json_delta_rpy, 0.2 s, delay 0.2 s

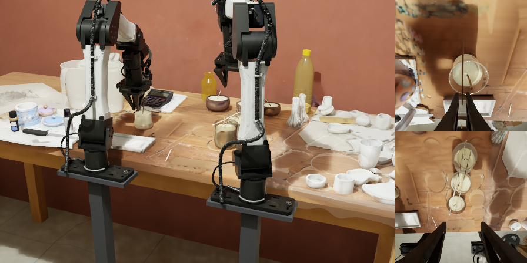R 322 -75 204, 22 -2 -97, -5 -100 1, 60. L 340 276 82, 9 0 -100, 2 -100 0, 13. Camera -957 -442 602, 86 33 -38, 36 -93 0

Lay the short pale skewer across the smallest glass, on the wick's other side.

{"left": {"position": {"x": -15.1, "y": -18.9, "z": 5.7}, "rotation": {"roll": 0.2, "pitch": -0.4, "yaw": 1.3}, "grip": 0.21}}
